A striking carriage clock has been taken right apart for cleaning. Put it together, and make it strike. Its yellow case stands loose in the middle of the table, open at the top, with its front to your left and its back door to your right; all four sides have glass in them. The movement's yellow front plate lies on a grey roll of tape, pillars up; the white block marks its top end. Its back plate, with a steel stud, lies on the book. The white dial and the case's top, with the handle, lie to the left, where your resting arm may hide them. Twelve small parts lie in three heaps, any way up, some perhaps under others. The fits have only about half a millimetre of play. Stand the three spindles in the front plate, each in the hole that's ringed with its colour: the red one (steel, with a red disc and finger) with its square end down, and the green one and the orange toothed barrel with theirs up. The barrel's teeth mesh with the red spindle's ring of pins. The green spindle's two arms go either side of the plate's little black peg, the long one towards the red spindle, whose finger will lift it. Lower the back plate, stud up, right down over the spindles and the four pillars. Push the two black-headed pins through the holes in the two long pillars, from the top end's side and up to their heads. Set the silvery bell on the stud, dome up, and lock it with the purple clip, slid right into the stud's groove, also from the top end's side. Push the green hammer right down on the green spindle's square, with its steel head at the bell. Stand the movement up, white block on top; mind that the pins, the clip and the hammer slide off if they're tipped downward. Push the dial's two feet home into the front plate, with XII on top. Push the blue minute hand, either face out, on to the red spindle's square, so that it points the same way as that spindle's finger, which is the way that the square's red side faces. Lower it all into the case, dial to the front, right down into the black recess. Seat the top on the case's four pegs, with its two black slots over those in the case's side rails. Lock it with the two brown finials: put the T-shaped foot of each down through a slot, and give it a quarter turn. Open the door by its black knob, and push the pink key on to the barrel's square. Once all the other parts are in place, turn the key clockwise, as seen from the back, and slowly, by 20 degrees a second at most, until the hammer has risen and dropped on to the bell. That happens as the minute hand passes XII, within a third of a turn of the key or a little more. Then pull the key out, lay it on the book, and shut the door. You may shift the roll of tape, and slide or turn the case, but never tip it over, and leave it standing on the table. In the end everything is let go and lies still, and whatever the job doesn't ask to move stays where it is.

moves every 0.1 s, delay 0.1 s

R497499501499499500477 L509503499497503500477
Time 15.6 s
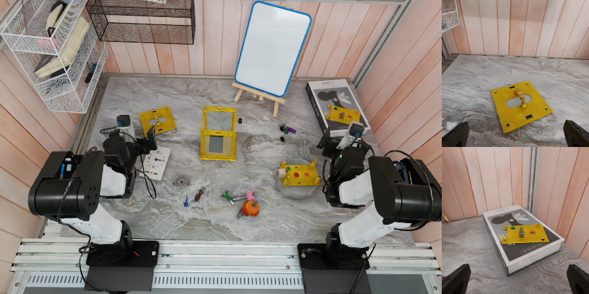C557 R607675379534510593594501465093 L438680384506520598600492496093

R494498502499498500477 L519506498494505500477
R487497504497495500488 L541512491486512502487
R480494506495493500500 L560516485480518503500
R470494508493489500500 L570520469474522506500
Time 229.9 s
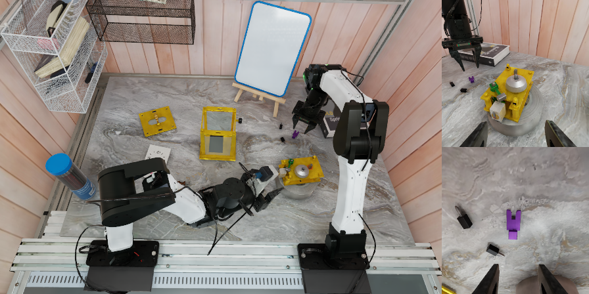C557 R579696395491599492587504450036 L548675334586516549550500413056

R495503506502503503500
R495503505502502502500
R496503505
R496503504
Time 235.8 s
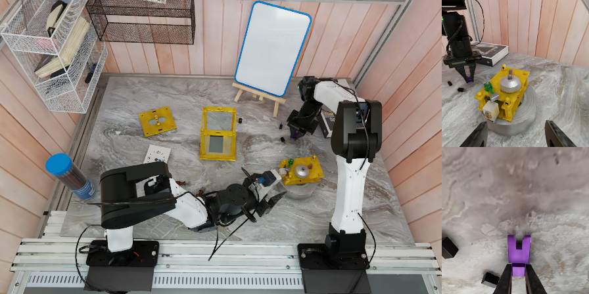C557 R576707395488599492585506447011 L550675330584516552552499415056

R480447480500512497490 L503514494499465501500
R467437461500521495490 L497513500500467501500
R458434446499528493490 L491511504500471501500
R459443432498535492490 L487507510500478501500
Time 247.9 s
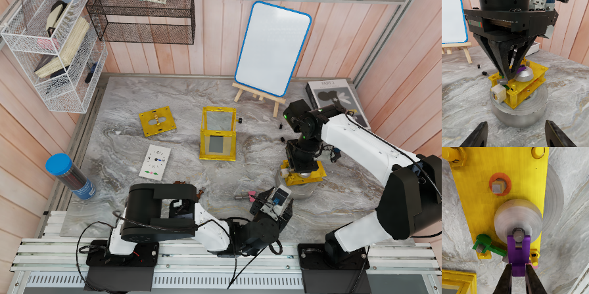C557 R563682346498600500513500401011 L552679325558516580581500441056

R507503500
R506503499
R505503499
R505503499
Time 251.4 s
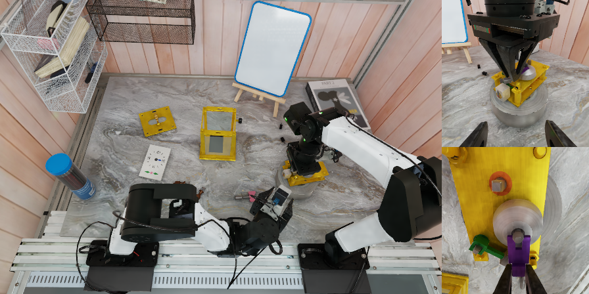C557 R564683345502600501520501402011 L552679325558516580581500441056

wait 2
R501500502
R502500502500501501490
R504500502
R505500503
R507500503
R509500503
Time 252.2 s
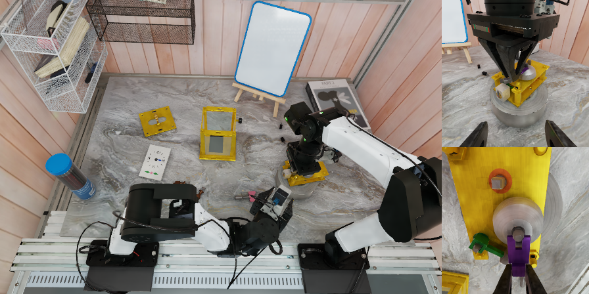C557 R564683345500600501520501402011 L552679325558516580581500441056

R511500503
R512501503501499497490
R512501503501499496490
R513501503501500496490
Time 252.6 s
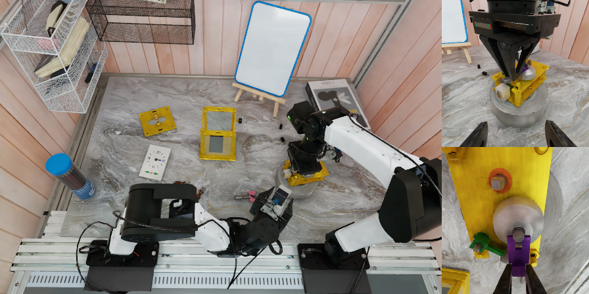C557 R564683345497600500521501402011 L552679325558516580581500441056

R512501503501500496490
R512501503501500496490
R512501503501500495490
R512501503501501495490
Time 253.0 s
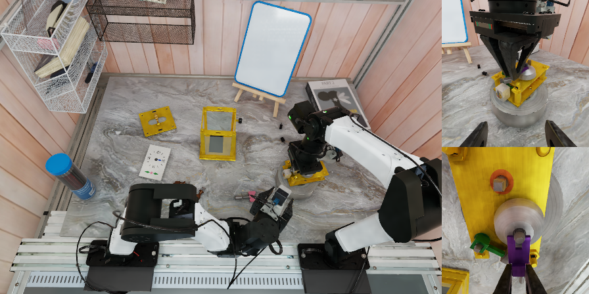C557 R564683345497600500521501402011 L552679325558516580581500441056

R510501502501501496490
R509501501501500496490
R508501501501500496490
R507501501501500496490
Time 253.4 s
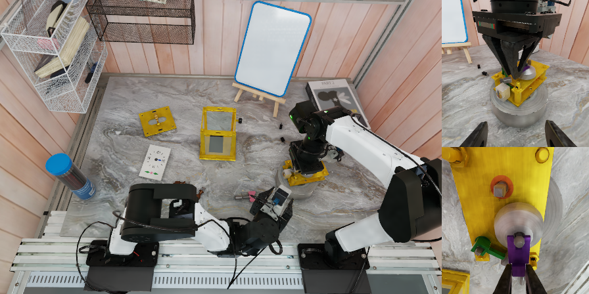C557 R566683346498600500521501402011 L552679325558516580581500441056

R502500500
hold
hold
R500500499500500500514
hold
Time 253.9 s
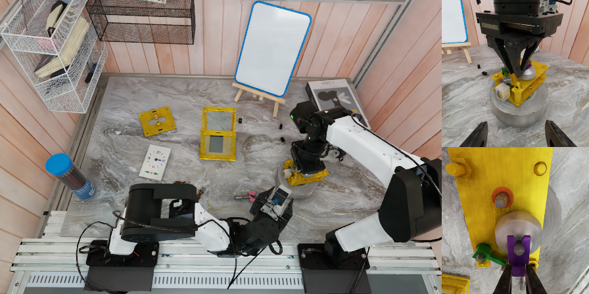C557 R567683346501600501521501402012 L552679325558516580581500441056

hold
R497499500499500501489
R497499500499500502489
R497499500499500502494
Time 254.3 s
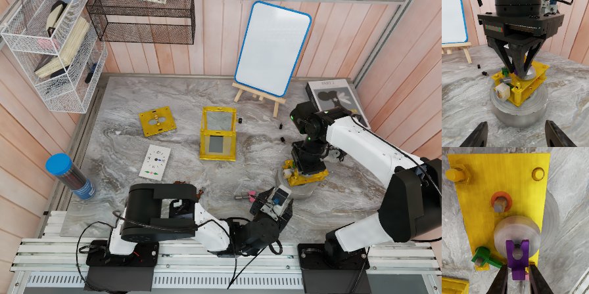C557 R568683346502600501521500402018 L552679325558516580581500441056

R497499500
R496499500
R497499500
R497499500500500502518
R498499500500500501518
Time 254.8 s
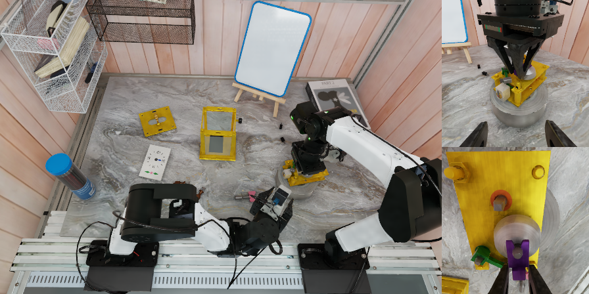C557 R568683346501600501521500402023 L552679325558516580581500441056

R498499501500500501511
hold
hold
hold
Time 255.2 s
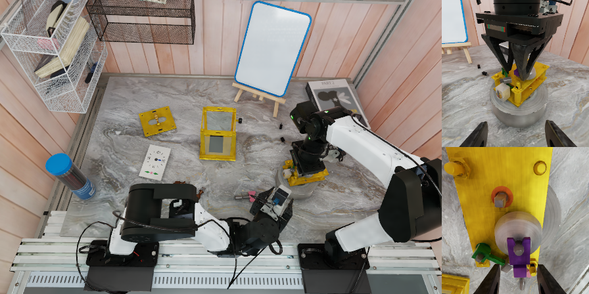C557 R567683346500600501521501402034 L552679325558516580581500441056

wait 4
R501497500
R501493500
R500482499
R499474498
R499475516503490498500
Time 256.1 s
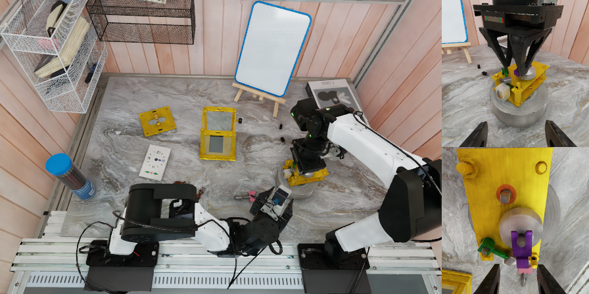C557 R567680347500600501521501402034 L552679325558516580581500441056

R501480532506481497500
R502499557510466493500
R503515575513456490500
R503528587516450486500
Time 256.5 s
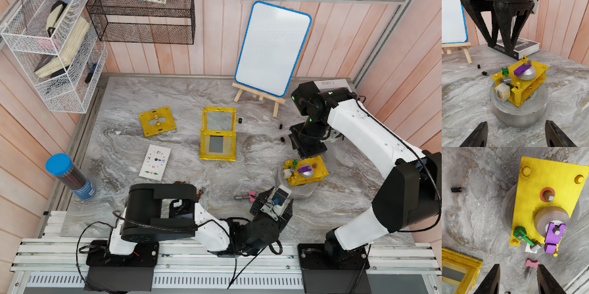C557 R566674358500600507540507408034 L552679325558516580581500441056

R501531595520447485500
R499534597521448483500
R499535599522449482500
R495534586520458483500
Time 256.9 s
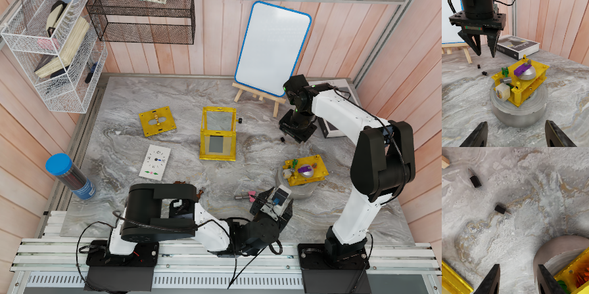C557 R566687382506598519579507439034 L552679325558516580581500441056

R492532571517466485500
R492519548514479490500
R493508534511488494500
R496499522509494497500
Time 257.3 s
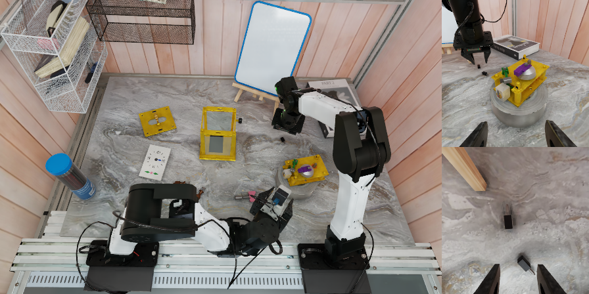C557 R566699398510595530594501467034 L552679325558516580581500441056

R496497517508497498500
R497499513506498499500
R497499510505499499500
R497500509504500499500
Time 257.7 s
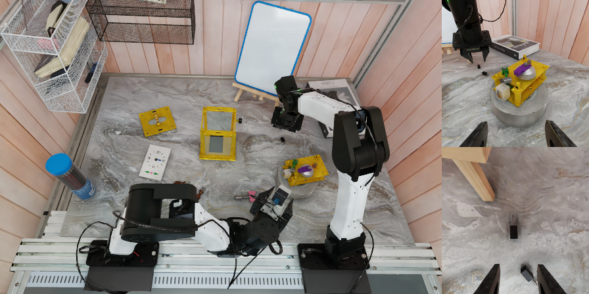C557 R565698401510594534596501471034 L552679325558516580581500441056

R497500508504500499500
R498501507503500499500
R498501505
R499500503
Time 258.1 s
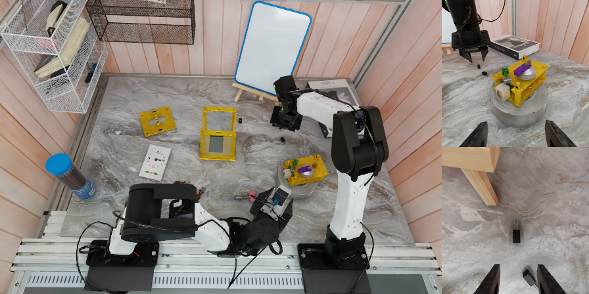C557 R565698403510593537596501471034 L552679325558516580581499441056

hold
hold
hold
hold
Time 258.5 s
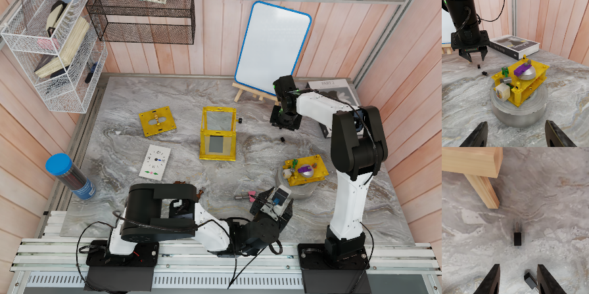C557 R565698403511592537596501471034 L552679325558516580581499441056

hold
R502503501
R504505502
R505513506
R506519509
R506522511
R506521511
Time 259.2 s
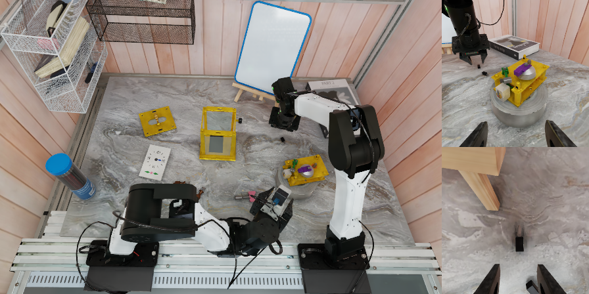C557 R564703404511592537596500472034 L552679325558516580581499441056

R506515511
R505510510
R504506508
R504505505
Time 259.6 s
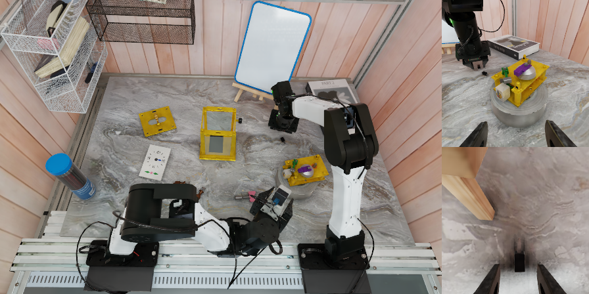C557 R565708407511592537596500472034 L552679325558516580581499441056

R504505502
R504504500
R504504499
R505504499
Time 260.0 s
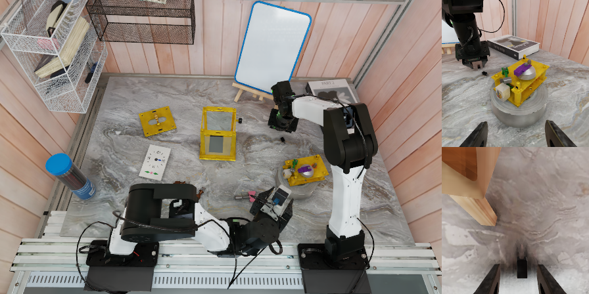C557 R565708408511592538596500472034 L552679325558516580581499441056

R504504499499501501477
R504504499499501501477
R502504498499501501488
R500504497
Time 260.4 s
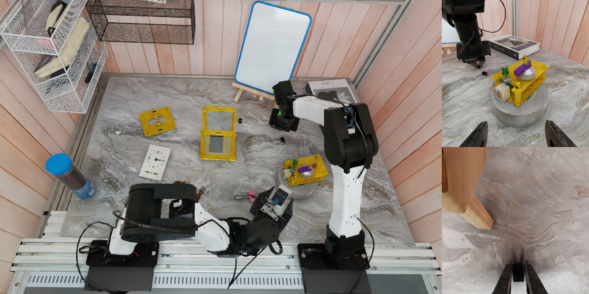C557 R566708409511592539596501471012 L552679325558516580581499441056

R499504496
R499503496
R500503496
R500503496
R500503497
R500503496
R500503496
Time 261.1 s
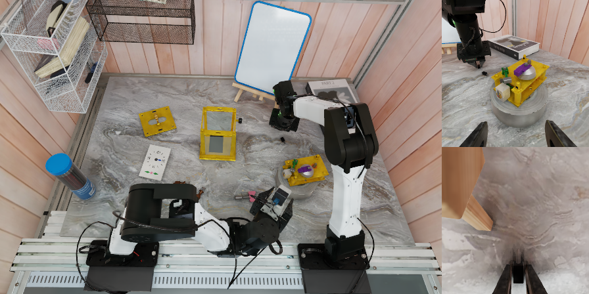C557 R566708409511591539596501471011 L552679325558516580581499441056

R501503496498500500489
R501503496498500500489
R501502496498500500492
R501502496498500500492
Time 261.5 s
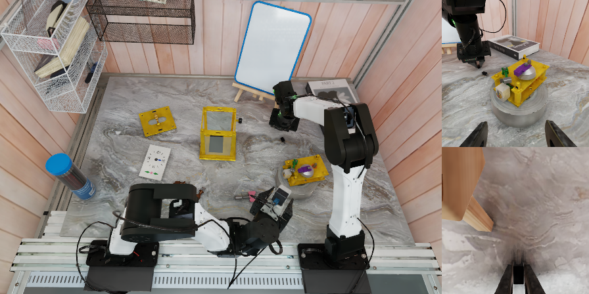C557 R566708409511591539596501471009 L552679325558516580581499441056

R501502497499500500492
R501502497
R500502497
R501502497
R501502497
R501502497
R501502497
R501502497
R501502497
R501502497
R501502497
R500502497
R501502497
R501502497
R501499497
R500495497
R501486497
R501476497
R496461482497508502492
R491447469495516503492
R489434451497531504492
R486423442500541504492
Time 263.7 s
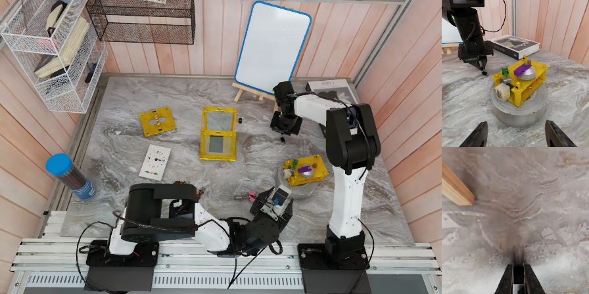C557 R566706399513596527592498462009 L552679325558516580581499441056

R493424433504550501492
R504433425504556497492
R518447418505560492492
R527457414506561489492
